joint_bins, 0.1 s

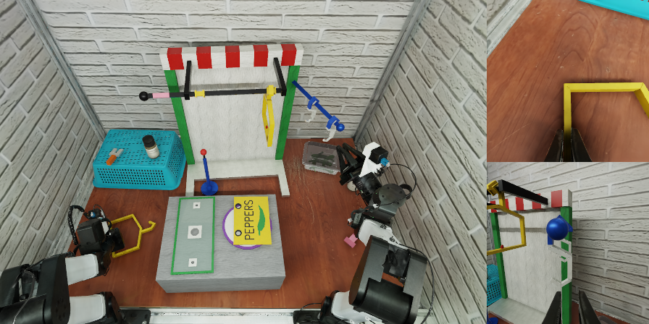R joints -25 83 37 71 -49 19, 388 -341 335, 86 44 27, 46 -89 1, 16. L joints 17 76 10 21 -4 -4, 264 396 18, 65 27 -71, 38 -92 0, 7. Camera -115 -57 903, 62 0 -78, 0 -100 1

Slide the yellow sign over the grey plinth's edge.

129 126 128 124 127 125 45 128 128 128 128 128 128 0
